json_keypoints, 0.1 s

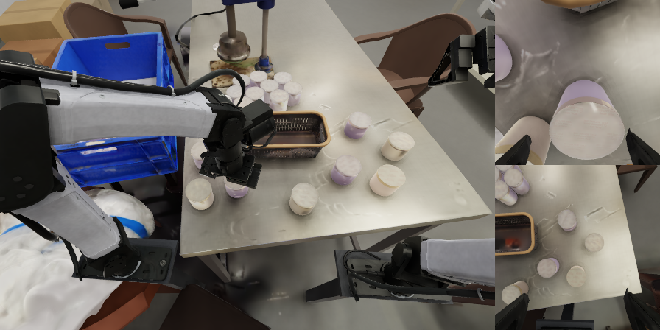R 274 -344 313, 47 1 -88, 0 -100 -1, 92. L 202 70 65, 10 2 -99, -22 -98 -4, 91. Camera -80 -1 562, 55 6 -83, 6 -100 -3
{"right": {"points": [218.0, -345.4, 418.6, 274.2, -287.7, 313.5, 274.7, -399.5, 311.9]}, "left": {"points": [189.9, 68.5, 184.6, 189.8, 16.1, 63.1, 213.8, 124.7, 67.3]}}

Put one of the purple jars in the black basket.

{"left": {"points": [189.3, 68.2, 176.4, 189.3, 16.1, 54.9, 212.7, 124.6, 59.1]}}
